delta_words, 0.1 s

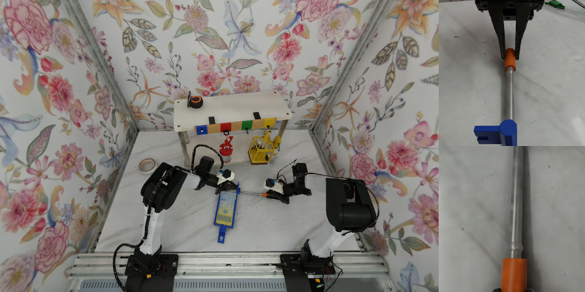R 230 857 398, -69 71 12, 16 -1 99, 16. L 68 828 424, 94 28 -18, -19 0 -98, 7. Camera 878, -1 77 64, 100 1 0

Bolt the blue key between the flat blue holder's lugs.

R right 1 up 1 near 1 tipaway 0 close 16 L left 2 up 1 away 1 tipaway 0 close 7
